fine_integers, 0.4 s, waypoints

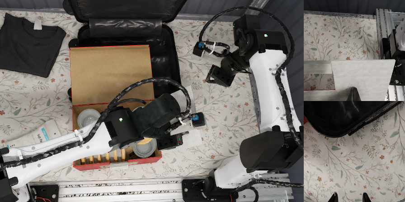R 340 -282 213, 13 22 -97, 86 -51 0, 29. L 155 -175 225, 3 -78 -63, -100 -6 3, 0. Camera 1 7 886, 35 -13 -93, -4 -99 12
34043,-28182,21337,-26060,-14788,-3288,2949,15526,-17483,22544,17470,-16239,8053,0

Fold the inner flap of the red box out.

34035,-28182,21336,-26055,-14765,-3287,2998,15963,-22130,18210,17329,-16017,8772,0
